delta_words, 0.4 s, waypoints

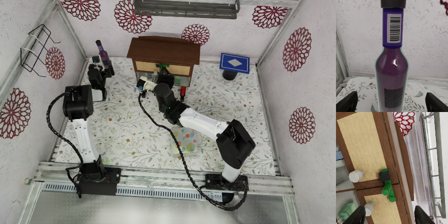R -18 664 537, -9 11 99, 27 -95 13, 60. L -372 830 754, -7 6 100, 100 0 7, 83. Camera 935, 1 89 46, 100 -1 0

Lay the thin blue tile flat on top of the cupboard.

R right 137 down 43 away 9 tipaway 5 cw 1 tipright 5 open 11 L right 0 tipaway 0 open 1
